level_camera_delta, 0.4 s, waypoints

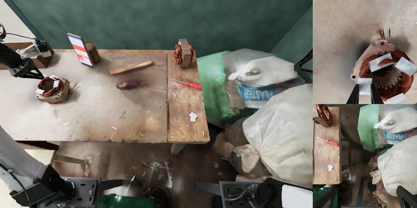R 364 240 214, 1 88 47, 100 1 -3, 94. L -480 444 363, 14 98 11, 67 -1 -74, 19. Camera 543, -1 89 46, 100 1 0

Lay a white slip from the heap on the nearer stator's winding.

R500500500500500500501 L503503499500502500498
